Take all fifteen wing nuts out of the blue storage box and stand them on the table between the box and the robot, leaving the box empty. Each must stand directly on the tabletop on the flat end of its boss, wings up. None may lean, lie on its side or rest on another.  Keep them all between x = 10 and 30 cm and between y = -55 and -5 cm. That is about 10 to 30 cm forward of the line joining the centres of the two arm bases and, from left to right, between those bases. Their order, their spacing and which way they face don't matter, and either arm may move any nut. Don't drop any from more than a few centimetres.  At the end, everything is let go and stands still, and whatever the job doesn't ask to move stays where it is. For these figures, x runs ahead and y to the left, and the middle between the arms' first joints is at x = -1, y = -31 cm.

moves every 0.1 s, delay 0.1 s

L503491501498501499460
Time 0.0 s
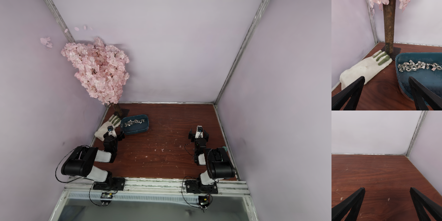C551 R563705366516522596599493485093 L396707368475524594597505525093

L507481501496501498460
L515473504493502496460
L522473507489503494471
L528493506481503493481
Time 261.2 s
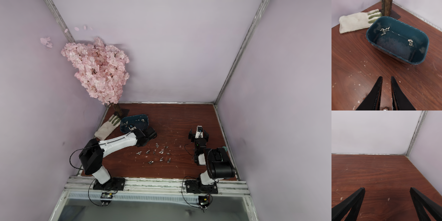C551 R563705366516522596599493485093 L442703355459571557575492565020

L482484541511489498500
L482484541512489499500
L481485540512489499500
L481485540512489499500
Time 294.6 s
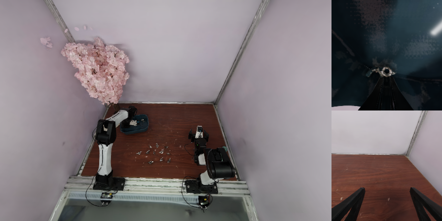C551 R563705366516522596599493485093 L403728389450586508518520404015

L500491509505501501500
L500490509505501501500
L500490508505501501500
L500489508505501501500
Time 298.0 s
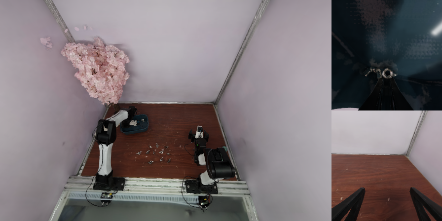C551 R563705366516522596599493485093 L403728390449586509518521404015

L501490507503501500500
L501490507503501500500
L501490507504501500500
L501490507504500500500
L500490507504500500500
L501490506504500500500
L501490506503501500500
L500490507503501500500
L501490507504500500500
L501490506504500500500
L501490506504500500500
L501490506503501500500
L501490507503501500500
L500490506503500500500
L500490507504500500500
L501490506504500500500
L501490507504500500500
L501487509505501500500
L501483511506501500500
L501483511506501500500
L501484510506500500500
L501486509505500500500
L501489507504500500500
L501490506503500500500
L501490506503500500500
L501490506503500500500
L501490506503500500500
L501490506503500500500
L500491506503500500500
L500493504
L500495502
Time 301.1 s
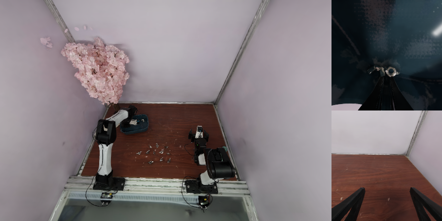C551 R563705366516522596599493485093 L403727391450586511518522404015

L500495501
L500495501
L500495501
L500495501
L500495501
L500496501
L500496501
L500496501
L500496501
L500496501
L500496501
L500496501
L500496501
L500496501
L501496501
L500496501
L500496501
L500496501
L500498501
L500501501
L500503501
L500505501
L500507501
L500509500
L500510499
L500512498
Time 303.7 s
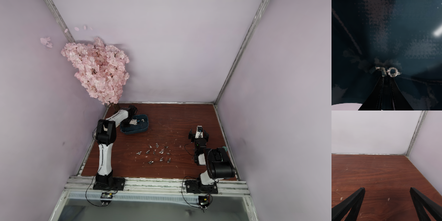C551 R563705366516522596599493485093 L403727391450586511518523404015

L500511498
L499510498
L500509497
L499509497
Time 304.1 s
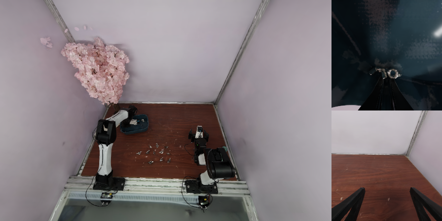C551 R563705366516522596599493485093 L403728392450586512518524405015

L499509497
L499509497
L499509497
L499509497
L499509497
L499509497
L499509497
L500508497
L500506498
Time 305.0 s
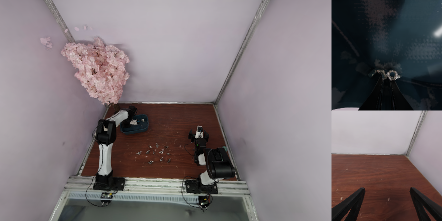C551 R563705366516522596599493485093 L403729391449585512518524405015

L500505498
L500505499
L500505498
L500504498
L500504498
L500504499
L500504499
L500504499
L500504499
L500504499
L500504499
L500504499
L500504499499500500485
L500504499499500500485
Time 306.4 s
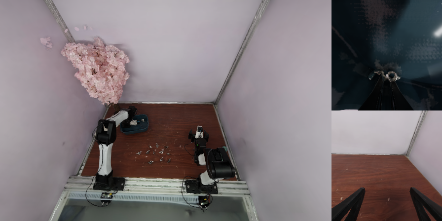C551 R563705366516522596599493485093 L403729391449585512518524405004

L500503499
L500503499
hold
hold
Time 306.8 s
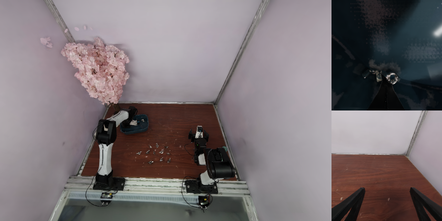C551 R563705366516522596599493485093 L403730391449585511518523404000

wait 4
L500500499500500500519
L500500500500500500519
L500500500500500500513
hold
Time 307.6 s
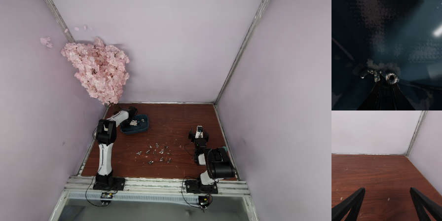C551 R563705366516522596599493485093 L403730391449585511518523404018

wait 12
L501491500
L501483500
L501474501
L502466501
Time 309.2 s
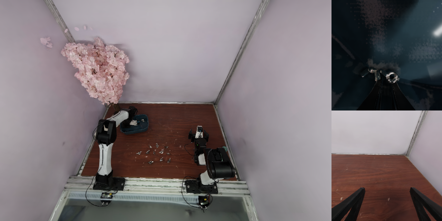C551 R563705366516522596599493485093 L403728391449585511518523404018

L503461500502501499500
L504457499503501499500
L506454498504501499500
L507450500505501499500
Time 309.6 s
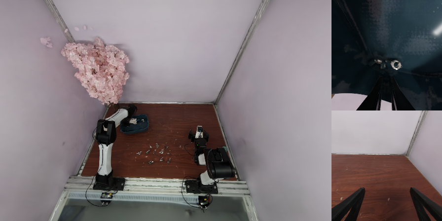C551 R563705366516522596599493485093 L403722392449585511518523404018

L508452500506501499500
L506456499505501499500
L506466497504501499500
L506474497503501499500
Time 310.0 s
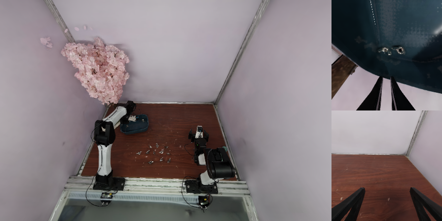C551 R563705366516522596599493485093 L403714393450585513518525405018

L506478497503501499500
L506480499503501499500
L506480500504501499500
L507480500504501499500
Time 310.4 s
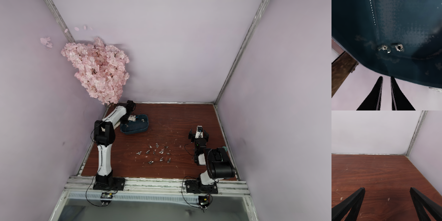C551 R563705366516522596599493485093 L403713392449585512518524405018

L506481500504501499500
L506481500504501499500
L507481500504501499500
L507481500504501499500
L506481500504501499500
L506481500504501499500
L506481500504501499500
L506481500504501499500
L507481500504501499500
L506482500504500499500
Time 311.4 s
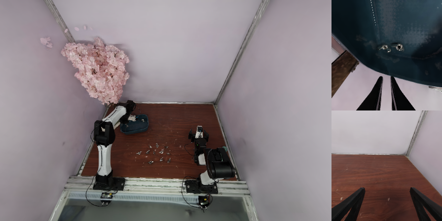C551 R563705366516522596599493485093 L404712392449585513517525405018

L504486501504500499500
L502492500
L501495500
L502495500
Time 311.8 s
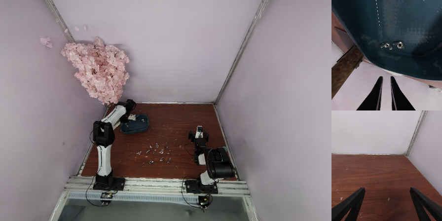C551 R563705366516522596599493485093 L405709392450585515517527405018

L502496500
L502496500
L501495500
L501495500
L502496500
L500501501
L499507502
L498513503
L498519503
L499520504502500499500
L500522504
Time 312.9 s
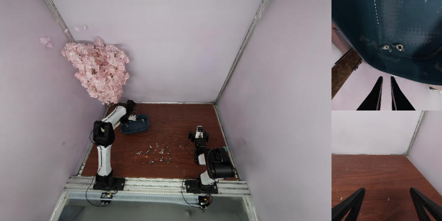C551 R563705366516522596599493485093 L405712393450585516517527405018

L500523505
L500522505
L500522505501501500500
L500524503
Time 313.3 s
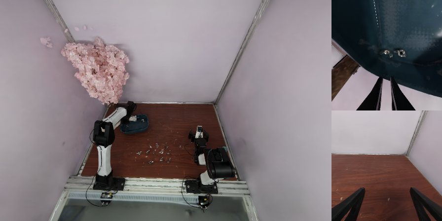C551 R563705366516522596599493485093 L405716394451585518517530406018

L500522502
L499521502
L499523501
L498524500
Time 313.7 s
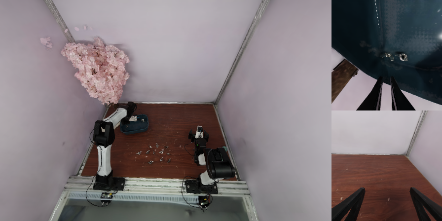C551 R563705366516522596599493485093 L405717395451585520517532407018

L498525499497501500500
L498526499497501500500
L498523498497501500500
L498520499
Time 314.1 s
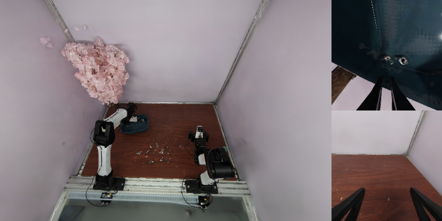C551 R563705366516522596599493485093 L405720395451585520516532406018

L498518499
L498518498497500500500
L498518497497500501500
L498518497497500500500
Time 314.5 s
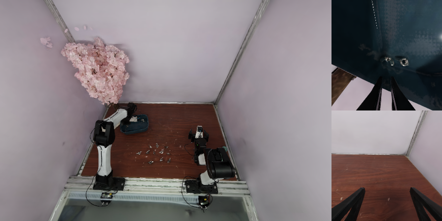C551 R563705366516522596599493485093 L405720395451585521516532407018

L498518497496500500500
L498517497496500501500
L498517497497500500500
L498517497497500500500
L498517497497500500500
L498516497497500501500
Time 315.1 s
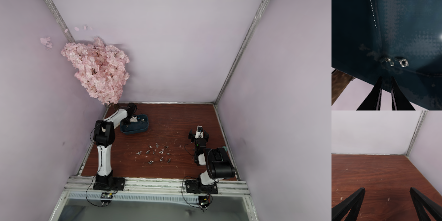C551 R563705366516522596599493485093 L405720395451585521516532407018

L498516497496500500500
L498515497497500500500
L498513498
L498511498
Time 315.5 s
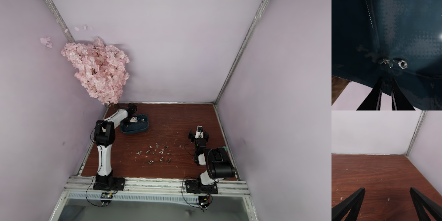C551 R563705366516522596599493485093 L405722395451585520516532406018

L498511498
L498511498
L498511498
L498511498
L498511498
L498510498
L498508498
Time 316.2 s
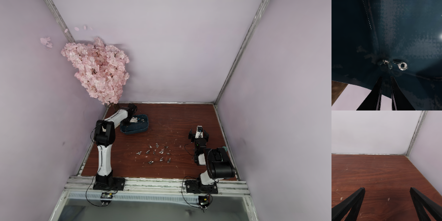C551 R563705366516522596599493485093 L405723395451585520515531406018

L499503499
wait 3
L500502500
L500504500
L500506500
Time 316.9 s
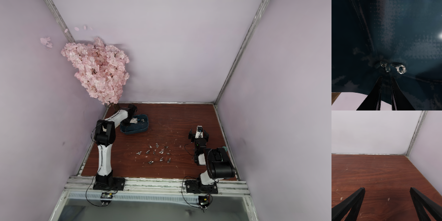C551 R563705366516522596599493485093 L405725394451585519516530406018

L500508500
L500509500
L500509500
L500509501
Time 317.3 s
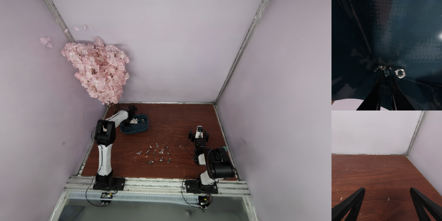C551 R563705366516522596599493485093 L405727394451585519516530406018

L500508501
L500508501
L500508500
L500508500
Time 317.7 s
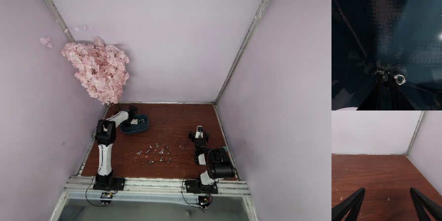C551 R563705366516522596599493485093 L405729395451585519516530406018

L500509500
L500507499
L500505499
L500503499
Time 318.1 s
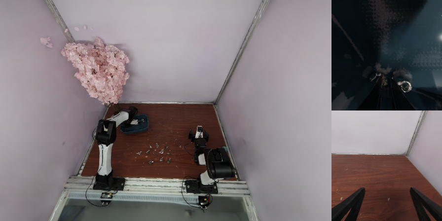C551 R563705366516522596599493485093 L405730395451585519516530406018

L500503499
L500503499
L500503499
L500503499
L500503499
L500503499499500500482
L500503499499500500482
L500504497498500500492
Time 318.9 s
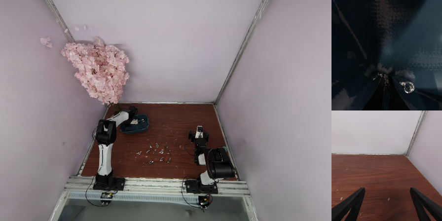C551 R563705366516522596599493485093 L405730396450584521515532407008

L500504495497500500493
L500504495497500500493
L501504495497500500493
L501504495497500499493
L501504495497500499493
L501504495497500499493
L500504495497500500493
L500504495497500500493
L500504496
L500504496
L500498496
L500492496
L501484496
L501476496
L502468496
L504459498
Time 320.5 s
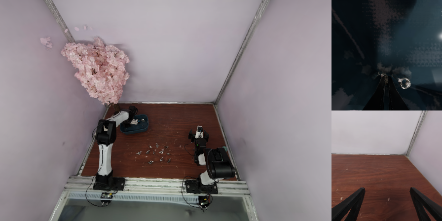C551 R563705366516522596599493485093 L405729394451585517515528405008

L509454494502500499493
L514450490503500498493
L519448485504499497493
L524447483505499496493
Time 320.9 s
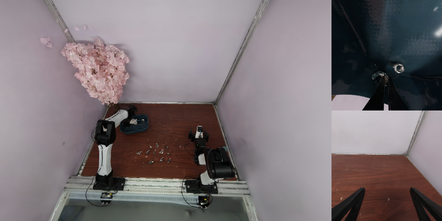C551 R563705366516522596599493485093 L405723390451586513516524404008

L527449481505499496493
L527453479505498496493
L526457476504497497493
L525459474504497497493
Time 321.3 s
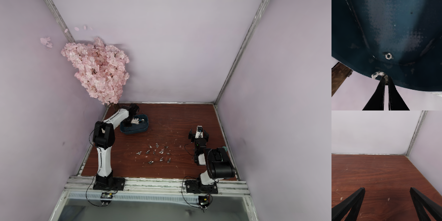C551 R563705366516522596599493485093 L413714385454588514516524404008

L525462472503497497493
L524464471503497497493
L524468469502497498493
L524471468501497498493
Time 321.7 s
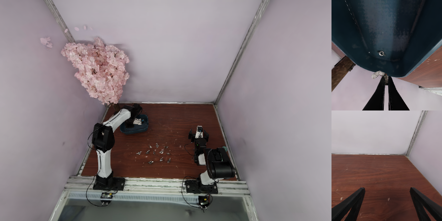C551 R563705366516522596599493485093 L421708378456589514518524404008

L525475467501496498493
L525477466501496498493
L524481465502496498493
L524483465502496499493
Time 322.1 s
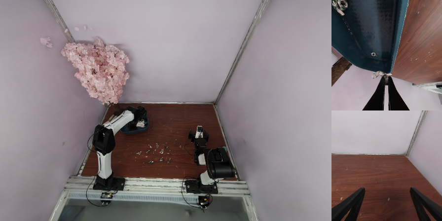C551 R563705366516522596599493485093 L429706369457589511519521404008

L523487467502496499493
L523489469502495499493
L522493469502495499493
L522495470503495499493
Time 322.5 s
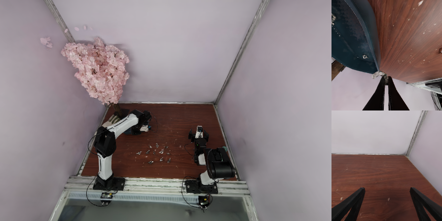C551 R563705366516522596599493485093 L437708360456589508520519404008

L521498470503496499493
L521499472503496499493
L521500474504495499493
L522502476505495498493
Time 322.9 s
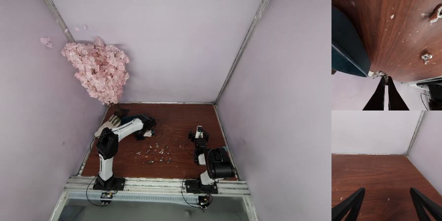C551 R563705366516522596599493485093 L443713350454589506521517404008

L522506477505495499494
L521509478504496499493
L519513483504496499493
L515520486503496500494
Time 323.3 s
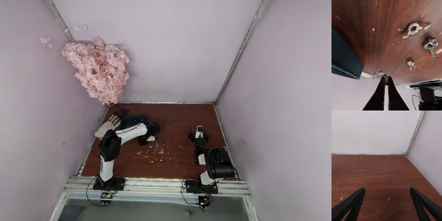C551 R563705366516522596599493485093 L449717343455589506523519405008

L510524491502497500494
L507523495503497500494
L505513499503498499494
L505509501504499499494
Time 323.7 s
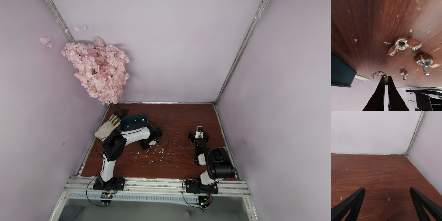C551 R563705366516522596599493485093 L450726341453588505525518405008

L505508501503500499494
L504508499
L503508499
L503506499
